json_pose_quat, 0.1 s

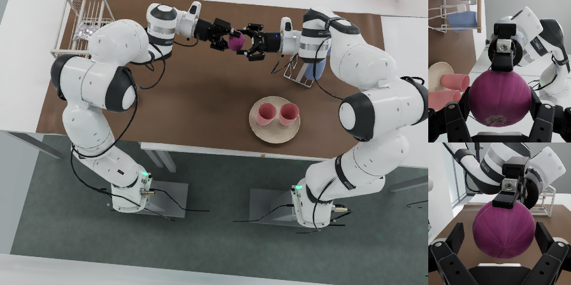R 482 -11 281, -8 100 0, 100 8 0, 87. L 485 -15 280, -22 -97 -9, 1 -10 100, 71. Camera -217 21 1193, 31 2 -95, 8 -100 1
{"right": {"position": [0.482, -0.011, 0.281], "rotation": [0.520, -0.480, -0.518, -0.481], "gripper": 0.087}, "left": {"position": [0.485, -0.015, 0.280], "rotation": [0.668, 0.736, -0.073, -0.086], "gripper": 0.071}}

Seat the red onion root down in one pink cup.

{"right": {"position": [0.484, -0.010, 0.280], "rotation": [0.521, -0.480, -0.519, -0.480], "gripper": 0.088}, "left": {"position": [0.484, -0.014, 0.281], "rotation": [0.668, 0.736, -0.072, -0.088], "gripper": 0.031}}
